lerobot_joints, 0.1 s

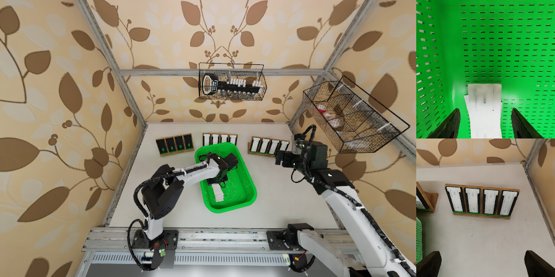R joints 4 58 54 -35 7 5, 319 -306 229, 78 -7 -62, -8 -100 0, 94. L joints -51 111 81 -53 -12 -64, 269 30 50, 21 5 -98, 24 -97 0, 58. Camera -47 61 792, 63 1 -77, 1 -100 -1
{"right_j1.pos": 3.5, "right_j2.pos": 57.7, "right_j3.pos": 54.0, "right_j4.pos": -34.6, "right_j5.pos": 6.8, "right_j6.pos": 4.9, "right_grip.pos": 99, "left_j1.pos": -50.7, "left_j2.pos": 111.1, "left_j3.pos": 80.9, "left_j4.pos": -53.4, "left_j5.pos": -11.5, "left_j6.pos": -64.1, "left_grip.pos": 61}

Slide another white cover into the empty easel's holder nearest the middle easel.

{"right_j1.pos": 3.5, "right_j2.pos": 57.7, "right_j3.pos": 53.8, "right_j4.pos": -34.8, "right_j5.pos": 6.8, "right_j6.pos": 5.0, "right_grip.pos": 100, "left_j1.pos": -49.9, "left_j2.pos": 113.0, "left_j3.pos": 80.7, "left_j4.pos": -52.2, "left_j5.pos": -11.3, "left_j6.pos": -62.8, "left_grip.pos": 61}
